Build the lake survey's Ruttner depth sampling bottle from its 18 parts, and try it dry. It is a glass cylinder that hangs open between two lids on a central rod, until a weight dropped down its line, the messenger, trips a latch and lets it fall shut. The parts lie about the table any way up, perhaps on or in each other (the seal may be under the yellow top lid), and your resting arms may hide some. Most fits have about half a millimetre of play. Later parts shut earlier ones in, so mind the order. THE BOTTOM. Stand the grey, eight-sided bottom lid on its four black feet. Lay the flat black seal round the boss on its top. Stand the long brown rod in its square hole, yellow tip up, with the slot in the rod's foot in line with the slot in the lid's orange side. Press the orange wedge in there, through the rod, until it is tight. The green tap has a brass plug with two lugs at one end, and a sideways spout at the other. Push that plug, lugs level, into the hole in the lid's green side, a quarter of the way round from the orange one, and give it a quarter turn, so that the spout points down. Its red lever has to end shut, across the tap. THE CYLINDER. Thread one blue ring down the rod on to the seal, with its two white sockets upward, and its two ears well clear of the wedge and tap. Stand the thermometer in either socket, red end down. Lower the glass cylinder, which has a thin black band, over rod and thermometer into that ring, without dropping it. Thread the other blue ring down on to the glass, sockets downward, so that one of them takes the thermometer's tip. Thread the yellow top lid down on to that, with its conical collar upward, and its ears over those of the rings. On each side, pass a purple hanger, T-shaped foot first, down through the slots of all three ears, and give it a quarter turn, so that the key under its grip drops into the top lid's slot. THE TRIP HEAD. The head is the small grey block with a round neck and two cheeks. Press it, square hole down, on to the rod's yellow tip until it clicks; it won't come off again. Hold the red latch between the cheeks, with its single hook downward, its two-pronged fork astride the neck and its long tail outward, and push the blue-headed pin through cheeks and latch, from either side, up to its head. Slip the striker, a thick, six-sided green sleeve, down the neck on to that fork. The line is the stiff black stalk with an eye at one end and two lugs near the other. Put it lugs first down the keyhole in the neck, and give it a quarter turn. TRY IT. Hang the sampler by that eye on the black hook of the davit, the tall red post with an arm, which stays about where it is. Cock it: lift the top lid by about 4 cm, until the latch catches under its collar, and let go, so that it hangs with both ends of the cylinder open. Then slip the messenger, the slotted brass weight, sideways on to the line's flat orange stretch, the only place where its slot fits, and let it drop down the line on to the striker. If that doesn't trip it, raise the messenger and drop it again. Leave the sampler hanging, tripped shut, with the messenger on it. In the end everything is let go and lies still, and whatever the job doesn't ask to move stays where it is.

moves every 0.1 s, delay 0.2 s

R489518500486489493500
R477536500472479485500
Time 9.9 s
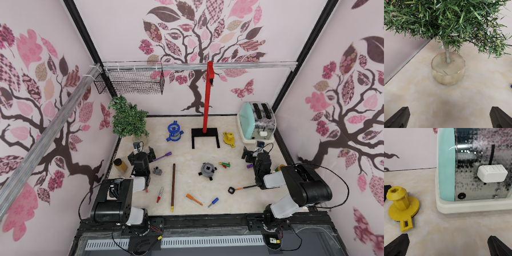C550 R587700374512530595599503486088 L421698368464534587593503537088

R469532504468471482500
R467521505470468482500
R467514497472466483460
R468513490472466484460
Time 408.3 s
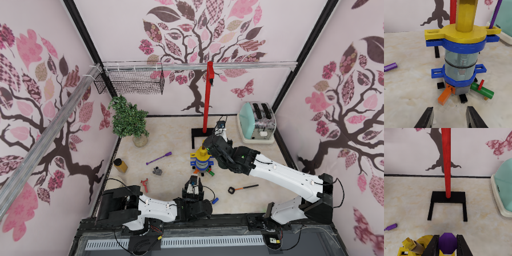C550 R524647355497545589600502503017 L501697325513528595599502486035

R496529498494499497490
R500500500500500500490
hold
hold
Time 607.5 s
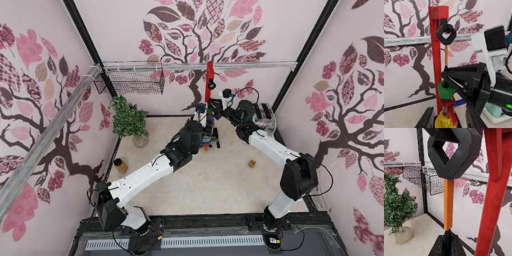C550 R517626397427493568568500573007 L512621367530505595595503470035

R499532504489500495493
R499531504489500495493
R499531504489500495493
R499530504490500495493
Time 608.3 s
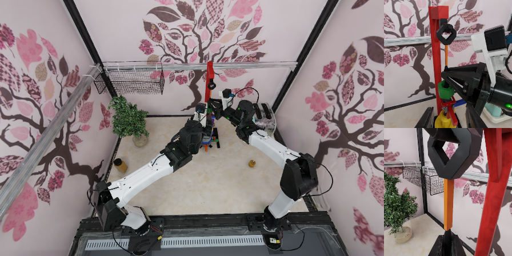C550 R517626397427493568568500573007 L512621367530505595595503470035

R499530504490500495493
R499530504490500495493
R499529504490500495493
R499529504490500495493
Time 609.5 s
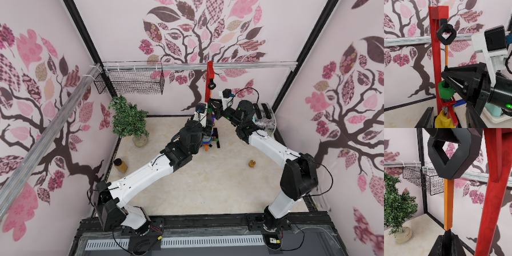C550 R517626397427493568569500573007 L512621367530505595595503470035

R499528504490500496493
R499528504490500496493
R499528504490500496493
R499528504490500496493
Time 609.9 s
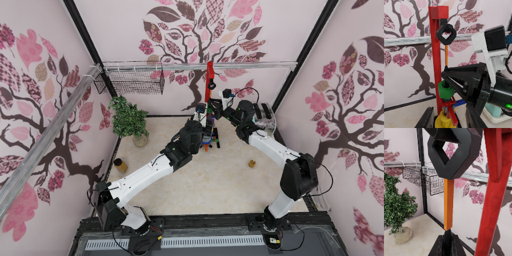C550 R517626397427493568569500573007 L512621367530505595595503470035

R499527504490500496493
R499528504490500496493
R499528504490500496493
R499528504490500496493
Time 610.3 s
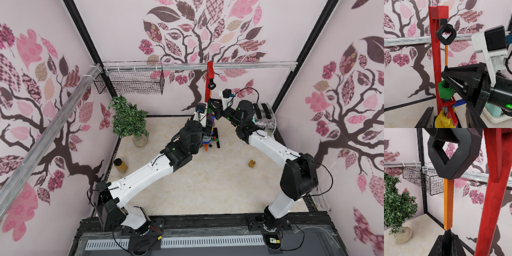C550 R517626397427493568569500573007 L512621367530505595595503470035

R499528504490500496493
R499528504490500496493
R499528504490500496493
R499528504490500496493
R499528504490500496493
R499528504490500496493
R499528504490500496493
R499528504490500496493
R499527504490500496493
R499528504490500496493
R499528504490500496493
R499528504490500496493
R499528504490500496493
R499528504490500496493
R499528504490500496493
R499528504490500495493
R499528504490500496493
R499528504490500496493
R499528504490500495493
R499528504490500495493
R499528504490500496493
R499528504490500496493
R499528504490500496493
R499528504490500496493
R499528504490500495493
R499527504490500495493
R499527504490500496493
R499528504490500496493
R499528504490500495493
R499528504490500495493
R499528504490500496493
R499528504490500496493
R499528504490500496493
R499528504490500495493
R499527504490500495493
R499528504490500496493
R499528504490500496493
R499528504490500495493
R499528504490500495493
R499528504490500495493
R499528504490500495493
R499528504490500496493
R499528504490500495493
R499528504490500495493
R499528504490500495493
R499528504490500495493
R499528504490500496493
R499528504490500496493
R499527504490500495493
R499528504490500495493
R499528504490500495493
R499528504490500495493
R499528504490500496493
R499527504490500496493
R499528504490500495493
R499528504490500495493
R499528504490500496493
R499528504490500496493
R499528504490500495493
R499528504490500495493
R499528504490500495493
R499527504490500496493
R499528504490500496493
R498528504490500496493
R499528504490500495493
R499528504490500495493
R499528504490500496493
R499528504490500496493
R499528504490500496493
R499528504490500495493
R499528504490500495493
R498528504490500495526
R499528504490500496526
R499526504490500496519
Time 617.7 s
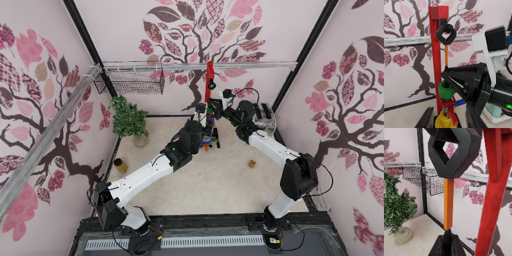C550 R517626397427493568568500573009 L512621367530505595595503470035

R500503500497500499500
hold
hold
R501498500
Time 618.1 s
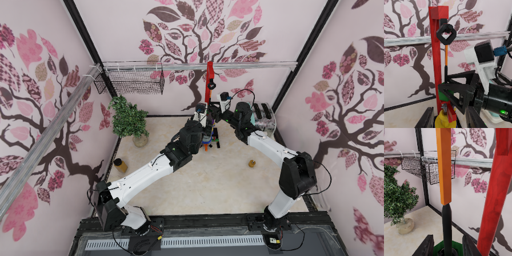C550 R517634397427501568568503573031 L512621367530505595595503470035

R501497500
R501497499
R501497499
R501498499
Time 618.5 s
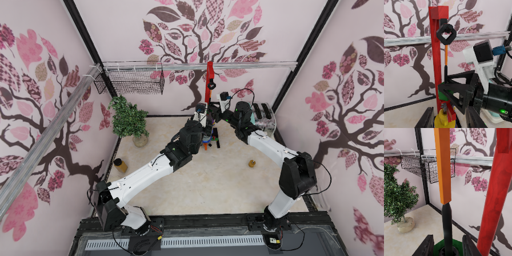C550 R517634397427502568568504573031 L512621367530505595595503470035

R501497499
R501497500
R501498500
hold
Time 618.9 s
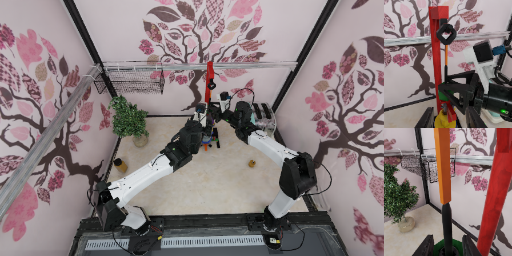C550 R517634397427503568568504573031 L512621367530505595595503470035

hold
hold
hold
hold
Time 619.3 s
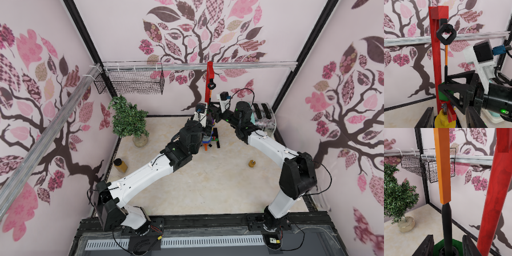C550 R517634397427503568568504573031 L512621367530505595595503470035

hold
hold
hold
hold
hold
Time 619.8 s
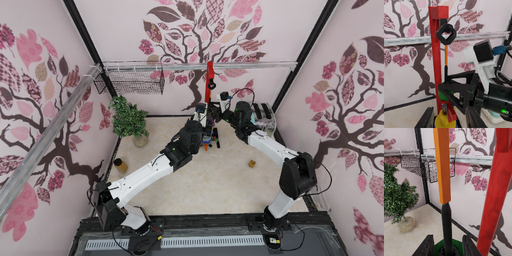C550 R517634397427503568568504573031 L512621367530505595595503470035

hold
hold
hold
hold
hold
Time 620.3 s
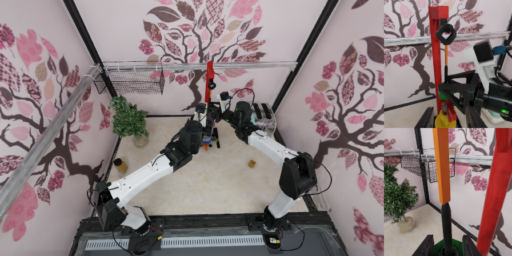C550 R517634397427503568568504573031 L512621367530505595595503470035

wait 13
R500490499503501501500
R500481497505501502500
R500472496508501503500
R500464495510501504500
R503463491510501504500
R506463487510501504500
R510465482509500504500
R512469481508499503500
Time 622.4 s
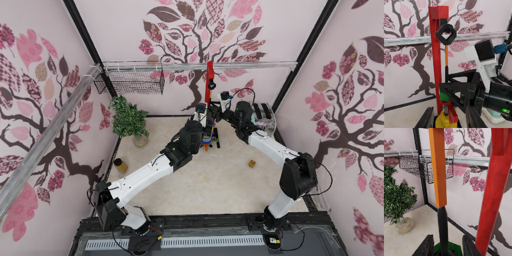C550 R518632397428502569569503572031 L512621367530505595595503470035

R512477483507499502500
R507482488506499502500
R504487488505498502500
R503486488505497502500
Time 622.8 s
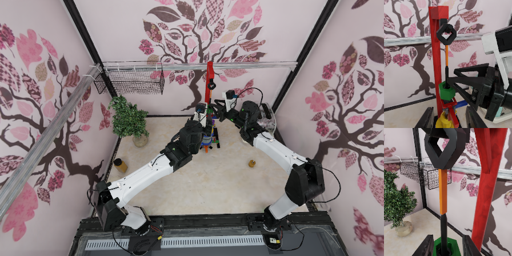C550 R522627394429499571571502571031 L512621367530505595595503470035

R505484487506497502500
R505481487506498502500
R505480486507497502500
R503482487506497502500
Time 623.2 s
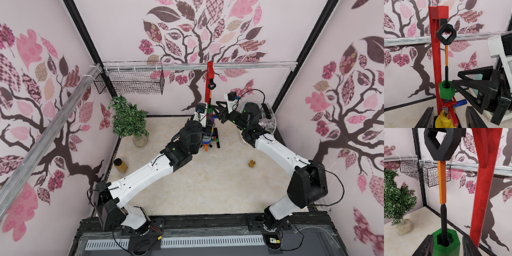C550 R524628392430500571571503570031 L512621367530505595595503470035

R501484490506497502500
R499485492506497502500
R497485492506497502500
R497484493506497502500
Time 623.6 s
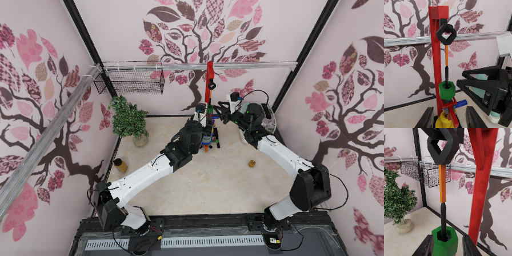C550 R526627390430499571571502570031 L512621367530505595595503470035

R498483493506498502500
R498482493506498502500
R498483493506498502500
R498485494505498502500
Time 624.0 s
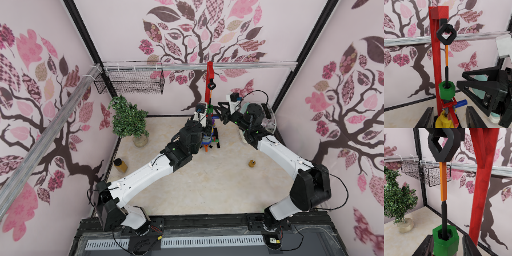C550 R526628390429499571571502571031 L512621367530505595595503470035

R498489497504499501500
R498494499
R499497500
R500498501
